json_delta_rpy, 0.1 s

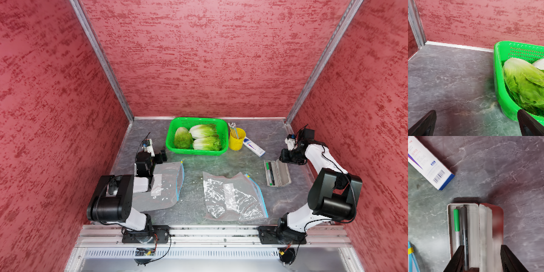R 342 -388 114, 34 4 -94, -9 -99 -8, 40. L 393 316 124, 95 2 -30, 6 -99 12, 93. Camera -120 49 882, 63 0 -78, 0 -100 1

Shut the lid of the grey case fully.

{"right": {"position": {"x": -5.1, "y": -7.0, "z": -10.4}, "rotation": {"roll": 0.3, "pitch": 0.1, "yaw": -1.5}}}
